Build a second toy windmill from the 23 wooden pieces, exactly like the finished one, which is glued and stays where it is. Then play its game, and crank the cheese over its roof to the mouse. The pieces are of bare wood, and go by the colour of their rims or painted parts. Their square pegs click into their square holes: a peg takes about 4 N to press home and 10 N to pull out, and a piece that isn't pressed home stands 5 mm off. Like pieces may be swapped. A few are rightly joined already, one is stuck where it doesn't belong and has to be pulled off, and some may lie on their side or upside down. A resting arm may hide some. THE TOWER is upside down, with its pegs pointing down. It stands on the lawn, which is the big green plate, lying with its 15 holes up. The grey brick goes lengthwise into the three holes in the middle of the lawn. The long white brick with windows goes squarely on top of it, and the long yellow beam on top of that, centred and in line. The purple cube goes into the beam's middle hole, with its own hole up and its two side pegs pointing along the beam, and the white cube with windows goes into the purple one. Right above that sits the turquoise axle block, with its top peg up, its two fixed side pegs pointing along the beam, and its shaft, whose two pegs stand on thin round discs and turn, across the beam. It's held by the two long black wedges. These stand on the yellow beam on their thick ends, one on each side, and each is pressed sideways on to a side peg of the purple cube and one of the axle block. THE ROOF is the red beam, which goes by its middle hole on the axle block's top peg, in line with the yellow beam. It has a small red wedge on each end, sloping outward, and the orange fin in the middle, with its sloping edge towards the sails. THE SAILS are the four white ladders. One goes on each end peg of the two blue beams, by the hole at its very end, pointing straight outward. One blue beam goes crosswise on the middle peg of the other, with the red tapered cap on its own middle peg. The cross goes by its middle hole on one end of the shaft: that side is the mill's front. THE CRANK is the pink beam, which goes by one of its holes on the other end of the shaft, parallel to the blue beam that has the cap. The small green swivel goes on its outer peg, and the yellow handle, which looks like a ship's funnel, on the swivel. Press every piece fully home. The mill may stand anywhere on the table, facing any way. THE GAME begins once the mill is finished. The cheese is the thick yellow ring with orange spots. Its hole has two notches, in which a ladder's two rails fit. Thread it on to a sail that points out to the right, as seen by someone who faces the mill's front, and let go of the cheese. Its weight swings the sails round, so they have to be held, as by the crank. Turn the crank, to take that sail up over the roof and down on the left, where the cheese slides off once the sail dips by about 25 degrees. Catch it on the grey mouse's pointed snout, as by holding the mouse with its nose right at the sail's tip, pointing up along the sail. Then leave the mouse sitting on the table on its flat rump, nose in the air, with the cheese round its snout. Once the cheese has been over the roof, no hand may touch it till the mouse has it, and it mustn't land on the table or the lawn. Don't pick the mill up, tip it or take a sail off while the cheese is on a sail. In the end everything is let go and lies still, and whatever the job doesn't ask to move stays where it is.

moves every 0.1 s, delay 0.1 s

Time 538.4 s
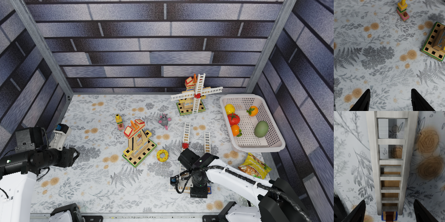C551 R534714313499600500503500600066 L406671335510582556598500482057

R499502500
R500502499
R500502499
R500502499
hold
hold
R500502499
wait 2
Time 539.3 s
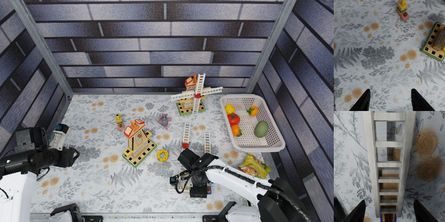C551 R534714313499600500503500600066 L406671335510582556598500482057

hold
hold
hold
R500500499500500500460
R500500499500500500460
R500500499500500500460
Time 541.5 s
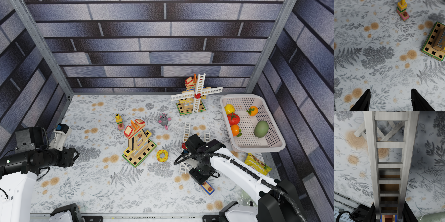C551 R539704321501600499585500553031 L406671334510582556598500482057

R509492526501560501490
R508492526502560501490
R508492526502561501490
R508493524502561501490
R508493524502561501490
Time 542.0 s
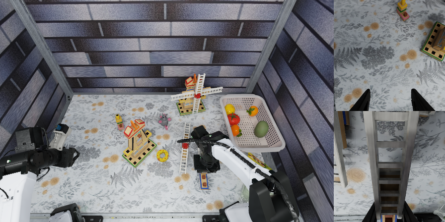C551 R543704329501600498599498484031 L406671334510582556598500482057

R507494523503559501490
R506495521503557501490
R505496518503552500490
R504497516503547500490
R502502513503536500490
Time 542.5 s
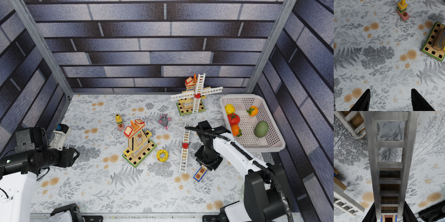C551 R545704333501600497569497428031 L406671334510582556598500482057

R502506512503527501490
R502508510503517501490
R503510507502511500490
R503508504501506500490
R503504504501504500490
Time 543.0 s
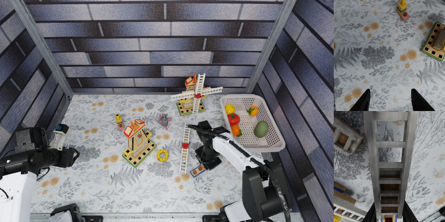C551 R545707335500600499553499415031 L406671334510582556598500482057

R503501504501503500490
R503500504
R503500503
R503500503
R503500503
R503500503
R503499503
R503499503
R503499502
R503499502
R503499502
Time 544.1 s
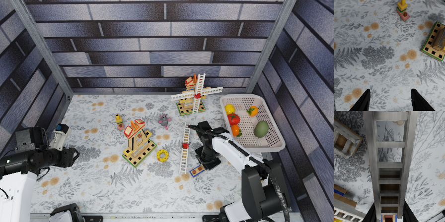C551 R545707336500600499551499414031 L406671334510582556598500482057

R503499502
R503499502
R502499502
R501499502
hold
hold
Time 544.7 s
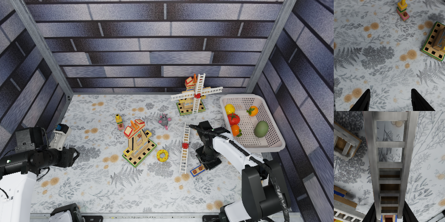C551 R545708336500600499550499414031 L406671334510582556598500482057

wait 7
R500505501
R500510501
R500513501
R501515498
R502514496
R502512496
R502512497
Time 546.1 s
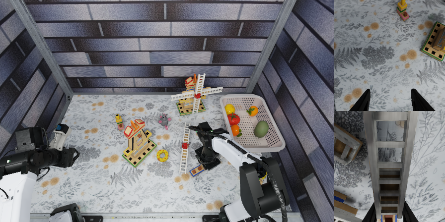C551 R545711337500600500550500414031 L406671334510582556598500482057

R502513497
R502514496
R501511495
R501507495
R501505496
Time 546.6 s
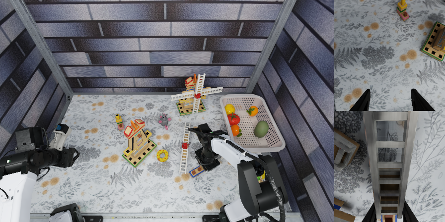C551 R545714338500600501550501413031 L406671334510582556598500482057

R501505495
R501505495
R502505494
R502505494
R502505494
R502505494
R502504494
R502505494
R501504494
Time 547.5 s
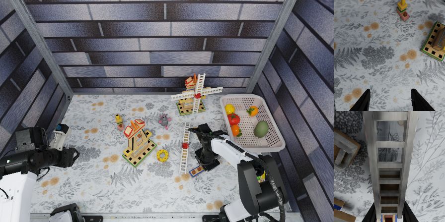C551 R545714337500600501550501413031 L406671334510582556598500482057

R501503495
R501503495
R501503496
R501503496
R501503496
R501503496
R501503496
R501503496
R501503496
R501503496
R501503496
R501501498
R500500500500500500490
R500500500500500500527
R500500500500500500527
R500500500500500500525
R499498502
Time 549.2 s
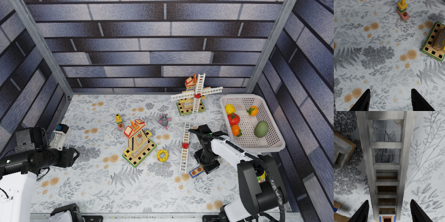C551 R545715337500600500550500413057 L406671334510582556598500482057

R499498503
R499498503
R499498503
R499498503
R499498503
R499498503
R499498503
R499498503
R500498503
R500498502
R500498502
R499498501
R499498501
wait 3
R500493501
R500487500
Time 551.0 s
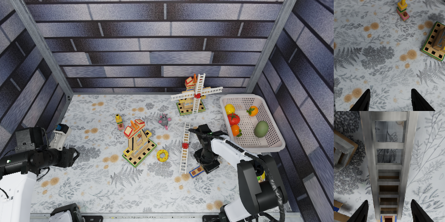C551 R545714337500600501550501413057 L406671334510582556598500482057

R500473500
R501461498
R493461508499487499508
R485467516498475499508
R473477530497462498505
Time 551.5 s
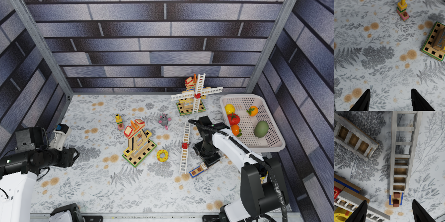C551 R543701344498600505555505417065 L406671334510582556598500482057

R464486540495452497500
R462489543496449497500
R465489541496449497500
R476493525496454497500
R483498514496459497500
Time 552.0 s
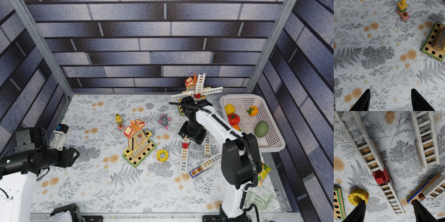C551 R527695365498600504591504458065 L406671334510582556598500482057

R494508500495470497500
R498514495496479497500
R499516494497487498500
R499517494497492498500
R498515495498495499500
